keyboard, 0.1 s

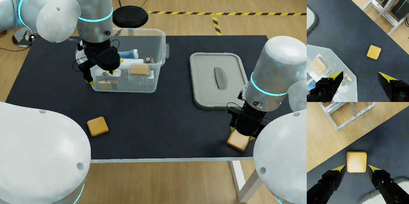R 317 747 493, 0 100 0, -85 0 53, 54. L -176 620 638, -4 100 4, -71 0 -71, 81. Camera 795, 1 76 65, 100 -1 0

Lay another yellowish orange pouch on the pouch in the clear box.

R> x1 L> a6 f31 s19 e5
